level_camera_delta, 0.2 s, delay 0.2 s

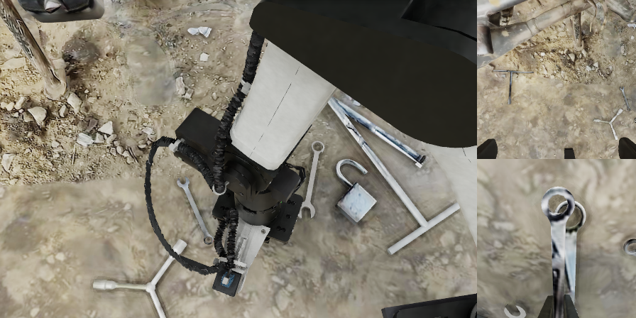R 46 648 196, 5 100 -4, -93 6 37, 8. L -364 189 220, -6 88 47, 99 0 13, 94. Camera 698, 3 90 43, 100 -3 0

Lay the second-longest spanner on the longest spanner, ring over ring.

R498512513504495507492 L500500500
